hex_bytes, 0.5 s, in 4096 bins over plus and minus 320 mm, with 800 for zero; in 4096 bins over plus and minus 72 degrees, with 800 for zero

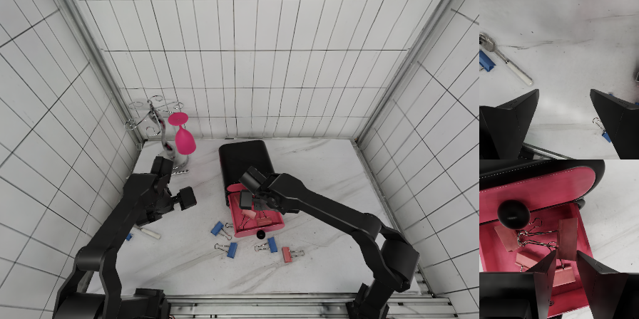R 94 662 349, 3 91 41, 100 0 -8, 21. L -235 666 319, -4 98 19, 92 -4 40, 67. Camera 802, 0 77 64, 100 0 0

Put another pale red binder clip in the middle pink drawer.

7B37F58AA800800800E06800800800800800800365
